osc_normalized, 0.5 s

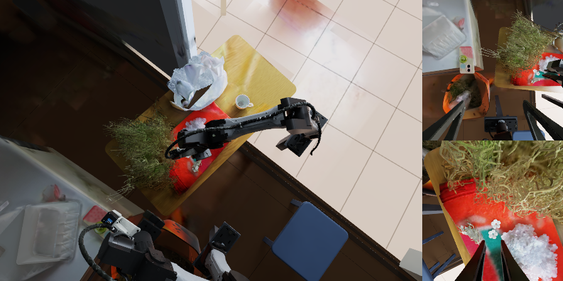R 317 73 75, 17 39 -91, 88 -47 -4, 26. L 274 352 301, 46 0 -89, -2 -100 -1, 93. Camera 183 116 1089, 10 -13 -99, -78 -63 0

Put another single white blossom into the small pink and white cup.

[0.015, 0.021, -0.144, -0.004, -0.003, 0.002, 0.44, 0.000, 0.000, 0.000, 0.000, 0.000, 0.000, -1.00]
